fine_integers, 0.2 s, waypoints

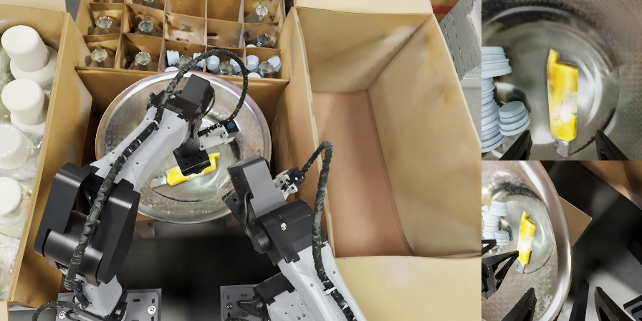R 190 -105 459, 39 6 -92, -72 -60 -34, 58. L 322 -2 382, 6 -15 -99, -93 -38 0, 63. Camera 12 4 1143, 37 -14 -92, -5 -99 13
18982,-10462,45948,-25783,12721,-4836,5813,32227,-172,38234,25224,-16990,2031,6326

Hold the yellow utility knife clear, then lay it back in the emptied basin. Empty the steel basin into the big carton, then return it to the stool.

19233,-10443,45258,-25739,12700,-4874,5724,32081,-64,37256,25190,-16994,1878,6308
